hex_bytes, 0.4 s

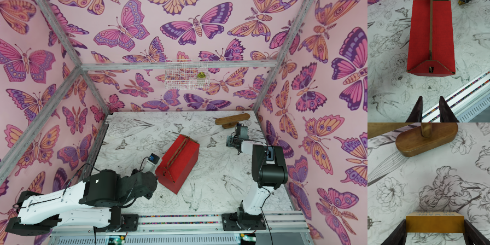R 316 864 552, 9 78 62, 99 0 -15, 69. L -127 624 230, 33 76 56, 85 1 -52, 22. Camera 906, -1 77 63, 100 1 0

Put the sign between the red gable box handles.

8B98007217EF8047F2B04800800800800800800BFC
